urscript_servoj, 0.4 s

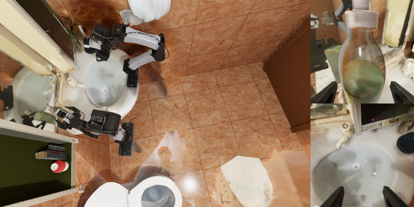R joints 0 38 58 -70 0 0, 177 -224 231, 63 1 -78, 1 -100 -1, 60. L joints -9 86 15 67 17 -1, 360 126 149, 89 -44 -9, -44 -90 2, 85. Camera -188 382 1058, 2 -35 -94, -100 -4 0
servoj([0.0017, 0.6582, 1.0090, -1.2298, 0.0011, 0.0046]) # right
rq_move(89) # right
servoj([-0.1576, 1.4993, 0.2650, 1.1622, 0.2962, -0.0109]) # left
rq_move(20) # left

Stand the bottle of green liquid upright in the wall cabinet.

servoj([-0.1781, 1.5960, 0.3289, 1.2585, 0.2642, -0.0107]) # left
rq_move(48) # left
